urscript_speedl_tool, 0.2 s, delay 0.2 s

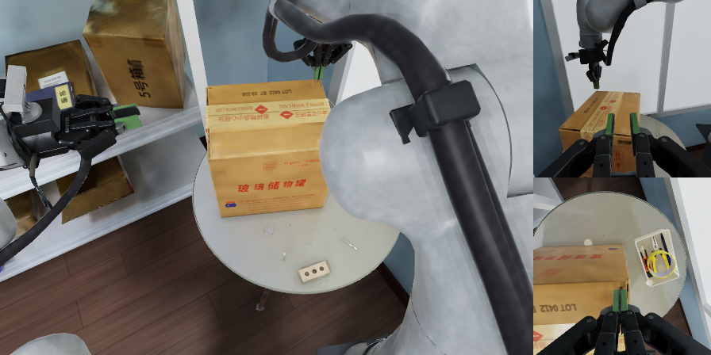R 128 537 647, 0 100 1, 99 0 13, 4. L -228 439 411, 95 0 31, 31 0 -95, 24. Camera 838, 1 84 55, 100 -1 0

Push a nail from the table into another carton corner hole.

speedl(in_tool([-0.001, -0.001, 0.017, 0.00, 0.00, 0.00]), a=5) # right
rq_move(255) # right
speedl(in_tool([0.000, 0.000, 0.000, 0.00, 0.00, 0.00]), a=5) # left
rq_move(187) # left
